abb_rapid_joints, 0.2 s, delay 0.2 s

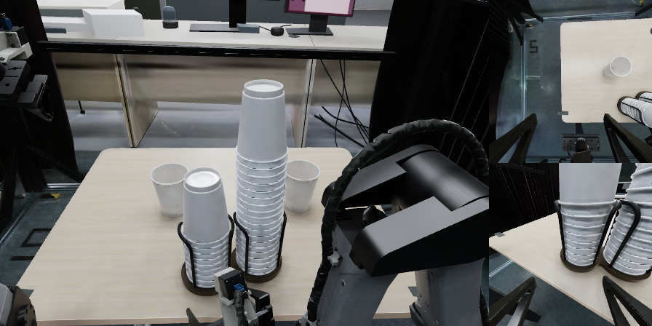R joints 101 113 28 50 70 35, 95 24 51, 86 46 -20, 47 -88 -1, 93. L joints 12 76 98 -84 5 12, 273 352 317, 48 1 -88, -2 -100 -2, 93. Camera -248 -1 553, 84 -4 -54, -3 -100 2
T_ROB_R: MoveAbsJ [101.4,113.3,27.5,49.9,69.6,34.9], vmax, fine, tool0;
T_ROB_R: g_MoveTo 93.2;
T_ROB_L: MoveAbsJ [12.2,76.4,98.5,-84.1,5.4,12.4], vmax, fine, tool0;
T_ROB_L: g_MoveTo 93.2;

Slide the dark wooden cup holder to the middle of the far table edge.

T_ROB_R: MoveAbsJ [97.3,114.1,29.5,48.6,69.2,35.0], vmax, fine, tool0;
